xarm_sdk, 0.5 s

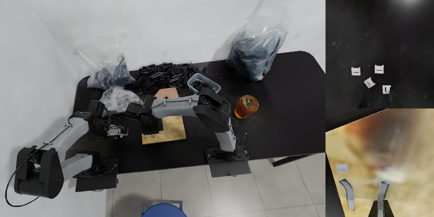R 142 36 35, 0 1 -100, 5 -100 -1, 9. L 147 231 24, 5 -28 -96, -99 11 -8, 25. Camera -173 3 854, 47 -3 -88, -10 -100 -2
right.set_servo_cartesian([142.1, 36.0, 34.6, -179.2, -0.2, 3.0])
right.set_gripper_position(79)
left.set_servo_cartesian([147.3, 230.9, 24.2, -175.2, -16.1, -97.6])
left.set_gripper_position(231)

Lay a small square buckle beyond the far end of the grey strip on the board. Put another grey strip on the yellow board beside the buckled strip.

right.set_servo_cartesian([141.5, 33.3, 25.2, -180.6, 0.1, 3.0])
right.set_gripper_position(232)
left.set_servo_cartesian([135.1, 237.4, 6.7, -182.1, -13.3, -95.5])
left.set_gripper_position(0)
